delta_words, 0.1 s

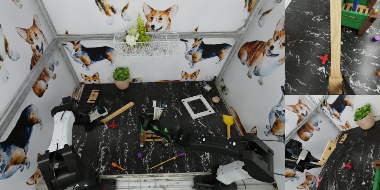R -21 625 399, -73 12 67, 55 69 47, 12. L -232 701 401, 58 75 31, 38 9 -92, 18. Camera 891, -1 76 64, 100 1 0

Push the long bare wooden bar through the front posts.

R right 27 down 13 near 11 tipaway 6 ccw 8 tipright 6 close 1 L left 13 down 9 near 24 tipnear 5 cw 5 tipleft 9 close 18
